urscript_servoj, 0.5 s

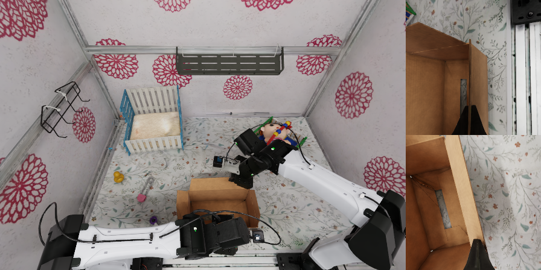R joints 38 91 78 -57 -15 -38, 251 -48 171, 10 41 -90, 98 -19 3, 0. L joints -82 80 56 -34 -13 16, 87 -40 143, 31 -49 -81, -94 -1 -35, 3. Camera -57 52 803, 64 1 -77, -1 -100 -1
servoj([0.6643, 1.5900, 1.3625, -0.9975, -0.2673, -0.6633]) # right
rq_move(255) # right
servoj([-1.4264, 1.3895, 0.9807, -0.5860, -0.2309, 0.2776]) # left
rq_move(248) # left

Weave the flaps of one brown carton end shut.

servoj([0.6109, 1.6994, 1.3399, -0.9143, -0.3160, -0.7374]) # right
servoj([-1.5187, 1.3905, 0.9358, -0.5391, -0.3970, 0.2656]) # left
rq_move(255) # left
